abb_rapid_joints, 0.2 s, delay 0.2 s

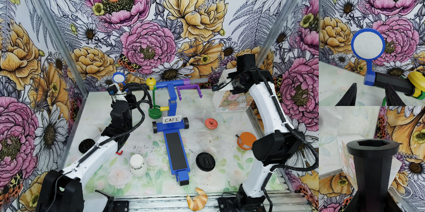R joints 2 109 122 -61 10 -101, 493 -316 297, 66 -14 -74, 75 20 63, 32. L joints -23 76 52 24 -29 -20, 424 215 322, 99 10 -1, 10 -93 35, 44. Camera -109 72 860, 64 -2 -77, -3 -100 0
T_ROB_R: MoveAbsJ [1.7,109.0,121.8,-61.2,9.6,-100.8], vmax, fine, tool0;
T_ROB_R: g_MoveTo 31.7;
T_ROB_L: MoveAbsJ [-22.7,75.7,51.8,23.5,-29.1,-20.4], vmax, fine, tool0;
T_ROB_L: g_MoveTo 44.2;

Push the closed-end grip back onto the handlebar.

T_ROB_R: MoveAbsJ [4.2,119.0,138.1,-60.4,11.4,-107.6], vmax, fine, tool0;
T_ROB_R: g_MoveTo 18.9;
T_ROB_L: g_MoveTo 44.0;
